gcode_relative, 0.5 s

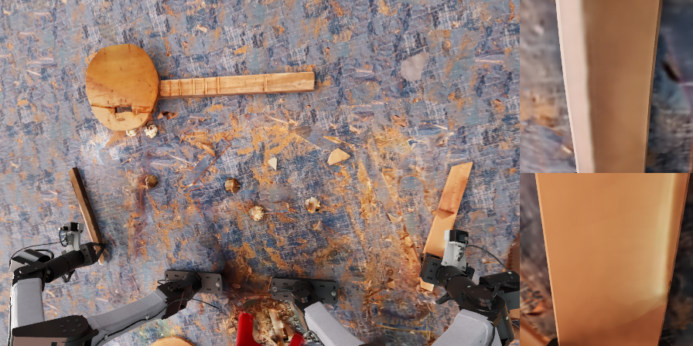R 119 -531 15, 1 0 -100, -22 -97 0, 50. L 101 526 17, 0 0 -100, 27 -96 0, 28. Camera 452 -206 803, -11 19 -98, -2 -98 -19

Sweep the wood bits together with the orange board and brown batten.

T1 G91 G1 X32.0 Y92.2 Z7.5 A-1.2 B-0.6 C1.3 S48.2
T2 G91 G1 X97.3 Y18.8 Z2.2 A-1.5 B0.6 C-25.0 S25.7
